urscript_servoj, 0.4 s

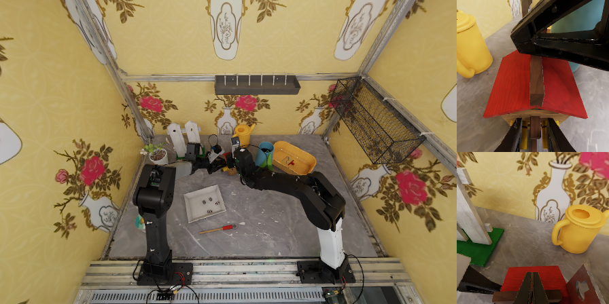R joints 41 120 80 20 21 8, 488 41 154, 90 30 -32, 32 -95 0, 0. L joints -10 122 75 4 52 36, 470 87 85, 31 -85 -42, -94 -34 0, 25. Camera -59 61 802, 64 0 -77, -1 -100 -1
servoj([0.7232, 2.0994, 1.3961, 0.3506, 0.3751, 0.1380]) # right
rq_move(255) # right
servoj([-0.1763, 2.1245, 1.3039, 0.0756, 0.9045, 0.6342]) # left
rq_move(183) # left

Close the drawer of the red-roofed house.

servoj([0.7248, 2.1137, 1.3830, 0.2817, 0.3648, 0.1328]) # right
servoj([-0.1790, 2.1182, 1.2929, 0.0831, 0.8978, 0.6210]) # left
rq_move(187) # left
